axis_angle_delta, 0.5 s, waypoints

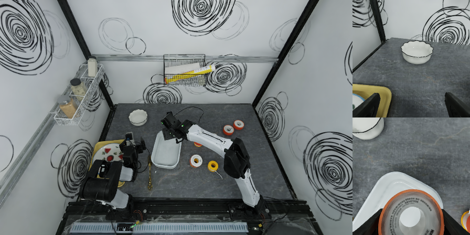R 391 89 138, 55 22 -80, 32 -95 -3, 73. L 356 317 104, 96 19 -22, 20 -98 3, 90. Camera -132 69 894, 64 -1 -77, 0 -100 1

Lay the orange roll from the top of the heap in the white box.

right position: -0.7 1.8 -2.0; rotation: -0.68 0.21 -0.70 3.8; gripper: 3.2
